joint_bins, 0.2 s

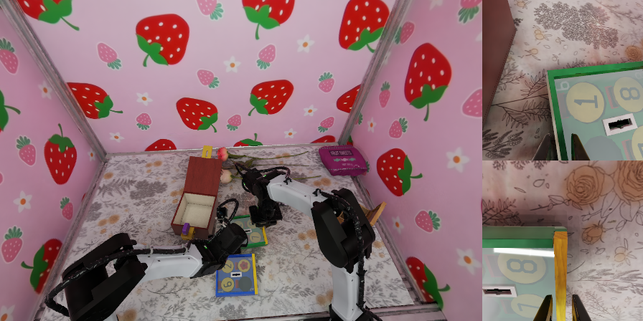R joints 29 113 82 -59 -1 24, 315 -128 44, -2 1 -100, 9 -100 -1, 19. L joints -58 106 52 2 -28 -45, 293 -7 33, 69 -20 -70, -11 -98 17, 18. Camera -75 -23 810, 68 -5 -73, -7 -100 0

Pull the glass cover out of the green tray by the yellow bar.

128 129 126 131 128 128 51 128 128 128 128 128 128 46
